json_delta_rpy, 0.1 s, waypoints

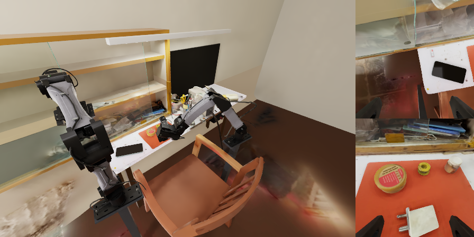R 269 39 55, 86 2 -52, 6 -100 6, 89. L 273 444 307, 48 0 -88, 0 -100 0, 90. Camera -402 326 689, 70 -42 -58, -51 -86 0

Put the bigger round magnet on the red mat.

{"right": {"position": {"x": -7.2, "y": -39.9, "z": 41.7}, "rotation": {"roll": 1.0, "pitch": 0.0, "yaw": 0.4}}, "left": {"position": {"x": -0.5, "y": -0.3, "z": -0.1}, "rotation": {"roll": -0.1, "pitch": 0.0, "yaw": 0.4}, "grip": 0.98}}
